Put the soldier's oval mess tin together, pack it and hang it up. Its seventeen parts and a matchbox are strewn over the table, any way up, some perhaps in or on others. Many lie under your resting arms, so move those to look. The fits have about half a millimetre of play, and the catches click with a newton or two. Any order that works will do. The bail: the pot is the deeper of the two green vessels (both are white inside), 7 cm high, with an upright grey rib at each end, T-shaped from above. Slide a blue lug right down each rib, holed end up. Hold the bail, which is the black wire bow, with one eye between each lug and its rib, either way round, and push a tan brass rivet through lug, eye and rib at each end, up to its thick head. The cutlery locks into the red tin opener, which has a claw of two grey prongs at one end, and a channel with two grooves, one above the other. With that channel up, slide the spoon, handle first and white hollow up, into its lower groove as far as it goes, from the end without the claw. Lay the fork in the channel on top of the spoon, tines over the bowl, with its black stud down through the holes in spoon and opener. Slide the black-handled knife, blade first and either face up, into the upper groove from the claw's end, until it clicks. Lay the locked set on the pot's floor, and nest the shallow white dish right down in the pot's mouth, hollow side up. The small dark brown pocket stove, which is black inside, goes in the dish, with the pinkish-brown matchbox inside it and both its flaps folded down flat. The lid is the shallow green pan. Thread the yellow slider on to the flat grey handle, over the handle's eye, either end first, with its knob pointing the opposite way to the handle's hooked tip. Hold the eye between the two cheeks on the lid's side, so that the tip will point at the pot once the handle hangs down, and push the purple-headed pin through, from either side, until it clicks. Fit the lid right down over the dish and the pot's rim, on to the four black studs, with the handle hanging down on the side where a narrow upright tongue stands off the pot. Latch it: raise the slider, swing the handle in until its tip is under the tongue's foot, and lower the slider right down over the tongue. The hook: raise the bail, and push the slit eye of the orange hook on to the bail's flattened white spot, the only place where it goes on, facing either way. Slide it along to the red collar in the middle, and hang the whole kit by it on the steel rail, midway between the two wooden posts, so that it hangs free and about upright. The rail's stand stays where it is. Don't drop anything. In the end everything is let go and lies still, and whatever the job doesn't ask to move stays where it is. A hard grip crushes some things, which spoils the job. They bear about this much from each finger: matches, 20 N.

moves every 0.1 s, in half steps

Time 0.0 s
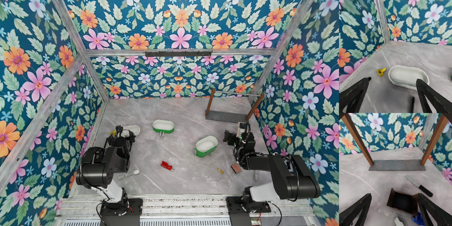C551 R598701373508539592599506489094 L426700372466526591594509532094

R501462485 L501460485498500499500
R501424469496500501500 L501422471496502499500
R500402449485496499500 L506402457485506495500
R500410436469494499500 L513420450467508491500
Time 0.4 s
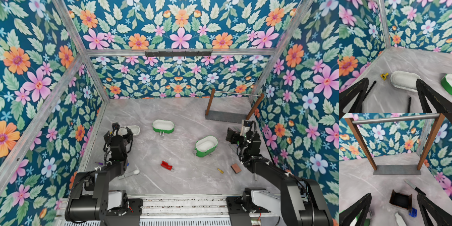C551 R598686369508535593599507489094 L426683368467522592594507532094

R501456424448492498500 L517472449444512488500
R498498412432490497500 L520512444429514486500
R496516402425488497500 L520530436423514485500
R495510399427488496500 L523524431427516484500
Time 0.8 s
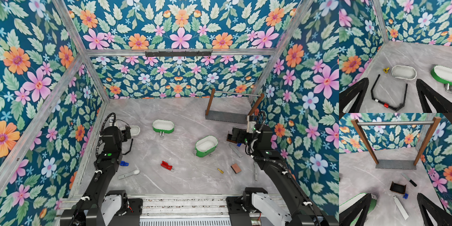C551 R599677360505556583600504491094 L428675363474545586597510524094

R492494397434488497500 L524506429432516483500
R492484397436486499500 L524494429439516484500
R494480395438486498500 L526486428441516485500
R494480395438486498500 L528488428441516485500
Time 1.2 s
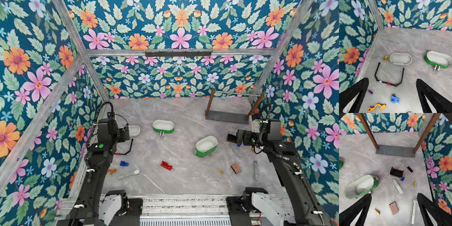C551 R598671350503573568600501494094 L431671357482564575598508517094

R491480393438486500500 L528488428439518485500
R491476391438486500500 L527484424441518485500
R493486415455490500500 L523488433450514487500
R494500438469492501500 L519494440460512489500
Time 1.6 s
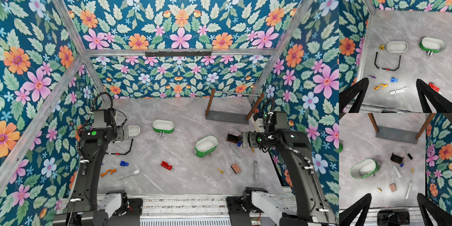C551 R598666338501588547600499500094 L434666349492583556600505507094

R494510458480496501500 L515500449469510491500
R496504474488496501500 L513496458474508494500
R497498486494498501500 L511488467480506494500
R498494490 L510484473482506494500
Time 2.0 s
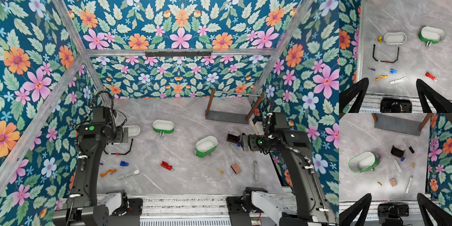C551 R598667334500591541600499501094 L435665345496589545600502504094

R497494495 L509486475486506495500
R498494499 L508490480491504496500
R500496500 L505494485493502497500
L504494489
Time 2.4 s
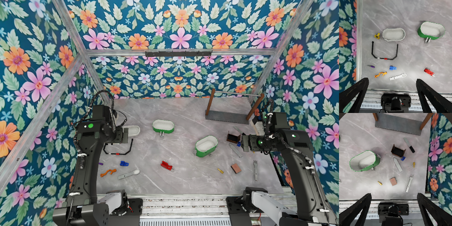C551 R597667333500591540600500501094 L436665343498591541600501503094

L503492493
L503490495
L501492498
L501496498
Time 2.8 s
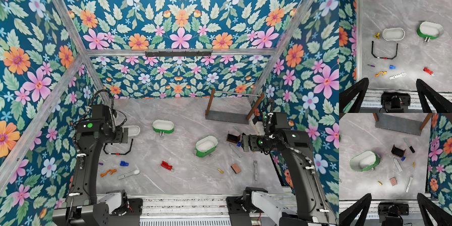C551 R597667333500591540600500501094 L436664342498591541600501502094

hold
hold
hold
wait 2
L508518492495514505495
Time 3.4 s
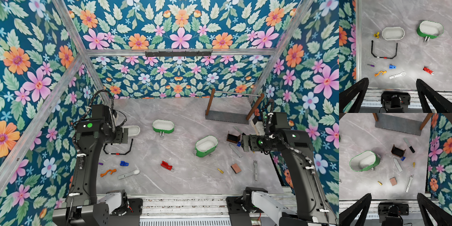C551 R598667333500591540600500501094 L436664342498592540600501502093

L517538484488528509495
L525558474480540513492
L528572469475546516494
L527572467475548518492
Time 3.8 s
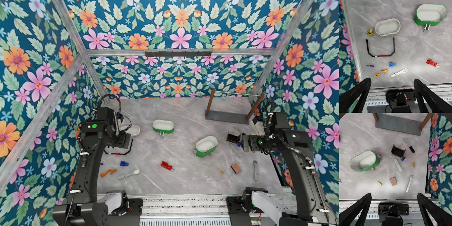C551 R598667333500591540600500501094 L440671339501595532599504484084

L523572468476548520494
L521572466476548520492
L519572469476548520494
L519570469476548520492
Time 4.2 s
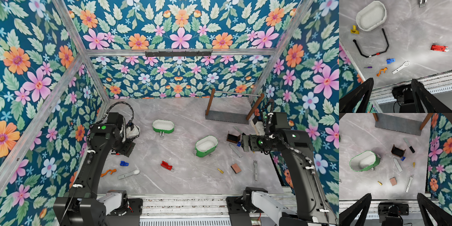C551 R598667333500591540600500501094 L444681334500598520591508460074

L520570471476548520494
L519572469476548520492
L517572469478548520495
L517570467478548521492
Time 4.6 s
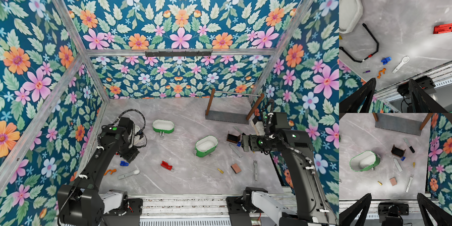C551 R598667333500591541600500501094 L448691330496600509578508438064

L517570467478548521494
L517568467476548520492
L513570466476546520495
L504550474483532516500
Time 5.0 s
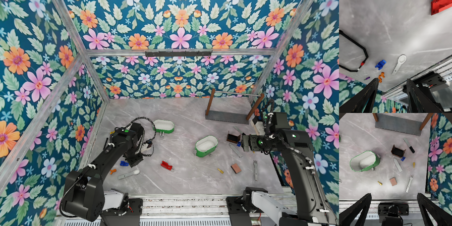C551 R598667334500591541600500501094 L453700326489599499560506421056

L504546472485530516494
L504540474487528513494
L505544470483530514500
L500536473487522513500
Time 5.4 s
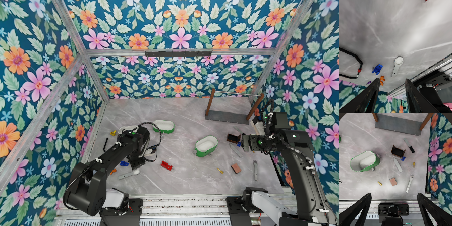C551 R598667334500591541600500501094 L455705325485599496550504413051

L496530476489518513495
L496528476490516511495
L496528474488516511500
L496528472486516511500
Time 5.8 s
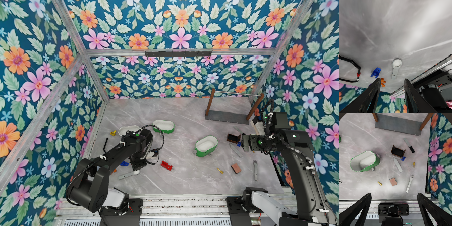C551 R598667334500591541600500501094 L456708323482598494542502409046

L494526475488516511500
L494526475488516511500
L494524473488514511500
L492520475490512511500
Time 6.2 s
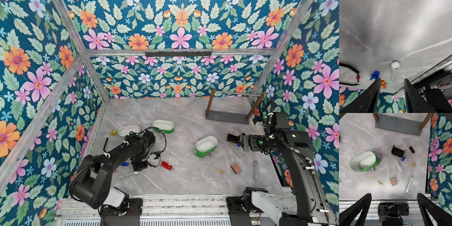C551 R598667334500591541600500501094 L457711323480598493536500407046

L491514478492508508500
L489512478494504508500
L487510478494504508500
L487510478492504508500
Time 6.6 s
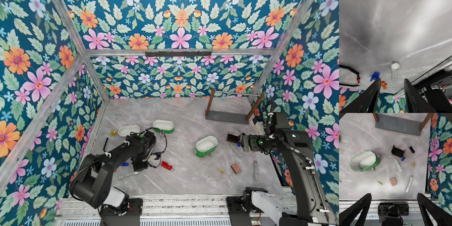C551 R598667334500591541600500501094 L457711322479598493535500406046

L487510478492504508500
L490506482494502508500
L492504485495502505500
L493500489
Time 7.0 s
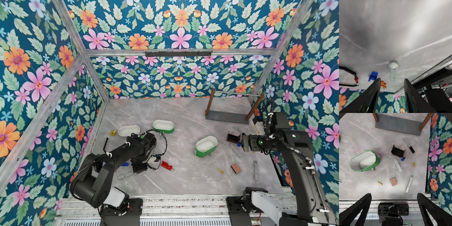C551 R598667334500591541600500501094 L456712321477597491533499406046

L496500493
L497500495
hold
hold
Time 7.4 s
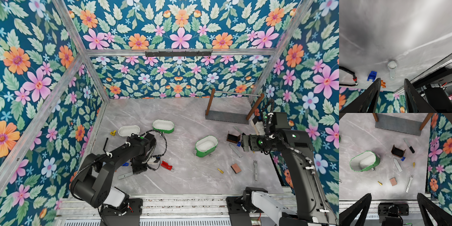C551 R598667334500591541600500501094 L456713320476597490533499406046

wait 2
L496514501
L492526500
L491530504
L494530510
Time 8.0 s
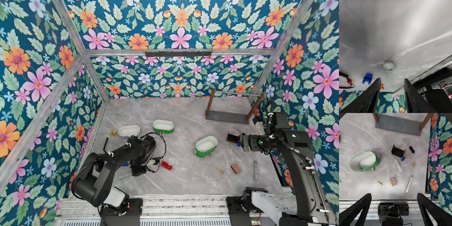C551 R598667334500591541600500501094 L454716318475596488532496405046

L497526515505498497500
L497526515505498497500
L499522515505498497500
L499522515505498497500
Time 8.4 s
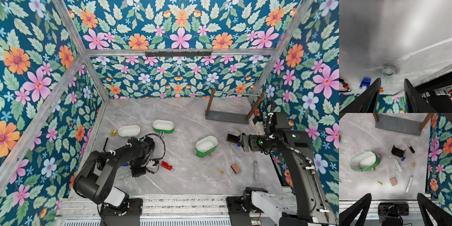C551 R598667334500591541600500501094 L453719318475596488533496406046

L499520515505500497500
L497520513506500499500
L499516513506500499500
L499510515506500499500
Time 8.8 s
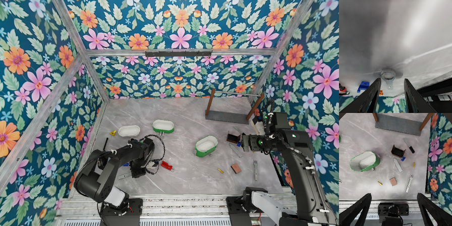C551 R598667334500591541600500501094 L453722317475596488533497406046

L501506514505498497500
L501504514
L500502510
L500502510
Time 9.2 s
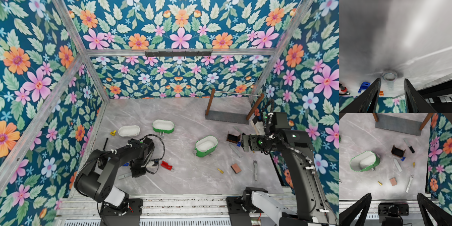C551 R598667334500591541600500501094 L453722318475596489533498406046

L502502508
L501502506
hold
hold
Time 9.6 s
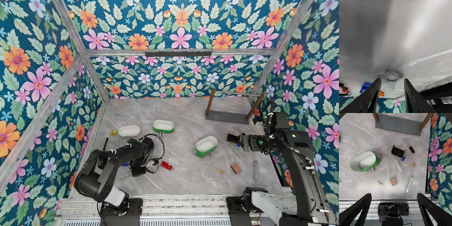C551 R598667334500591541600500501094 L453722319476597490533499406046

hold
hold
L500500500500500500460
L500500500500500500460
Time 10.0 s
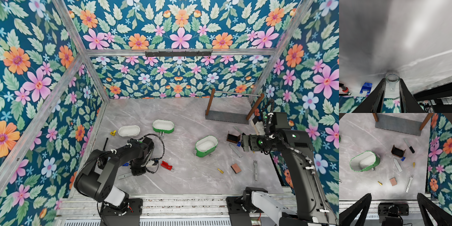C551 R598667334500591541600500501094 L453722319476597490533499406027

L500500500500500500474
L500500498500500500474
L500500498500500500474
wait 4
R470512497497502507490 L500480500500498500490
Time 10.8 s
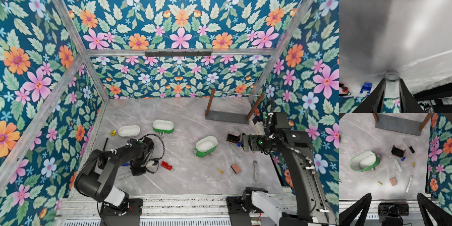C551 R597667334500591541600500501092 L453722319476597490533499406027

R443524495495504514490 L500462502500496500490
R422536491494506520494 L500446502500494500490
R445530492493510516500 L504450507502494500490
R447530494496514517489 L504462509502484500490
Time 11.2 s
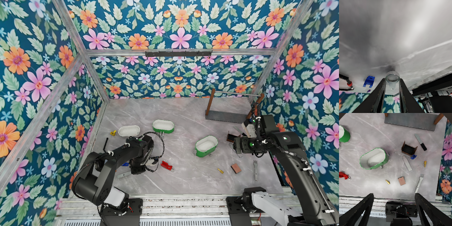C551 R587670332492592538600508503082 L453718320476597490534499406027

R440530498496516517489 L504476507500474500490
R422540493493514522494 L505480511500466500490
R419540494493518522490 L508486515500462500490
R419540498493520524490 L509490514500460500490
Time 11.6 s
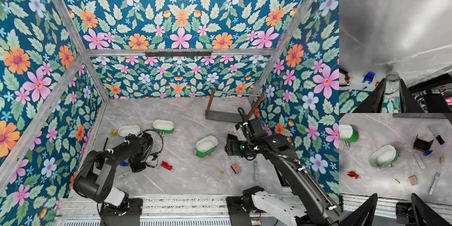C551 R575676330483592536598518500067 L453716321477596487547499412027

R419540498493520524494 L509490514500458500490
R420540502493522524489 L509490514500458500490
R417540503493520524489 L510490516500458500490
R415540504493520524494 L509492514500458498490
